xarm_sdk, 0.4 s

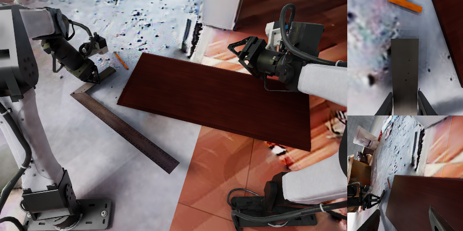R 396 -195 158, 74 53 -41, 3 -64 -77, 65. L 419 252 30, 11 -34 -94, -66 -72 18, 33. Camera -106 2 617, 54 -2 -84, -2 -100 1
right.set_servo_cartesian([396.1, -194.5, 157.8, -118.4, -29.4, -39.2])
right.set_gripper_position(603)
left.set_servo_cartesian([419.0, 252.2, 29.6, 168.8, -17.4, -39.1])
left.set_gripper_position(303)

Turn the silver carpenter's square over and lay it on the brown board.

right.set_servo_cartesian([382.4, -137.5, 151.9, -111.0, -19.8, -39.2])
right.set_gripper_position(596)
left.set_servo_cartesian([428.6, 237.4, 85.3, 150.3, -25.0, -23.1])
left.set_gripper_position(0)
